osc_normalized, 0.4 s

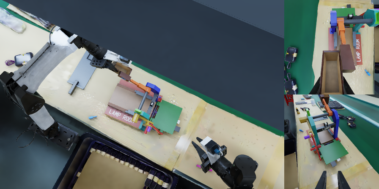R 209 -169 204, 37 83 -41, 91 -40 0, 20. L 323 211 246, 5 -50 -86, -100 -6 -2, 32. Camera 64 -26 1053, 24 12 -96, 45 -89 0

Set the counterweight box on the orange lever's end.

[0.000, 0.000, 0.000, 0.000, 0.000, 0.000, 0.55, -0.001, -0.006, -0.006, 0.000, 0.000, 0.000, 1.00]
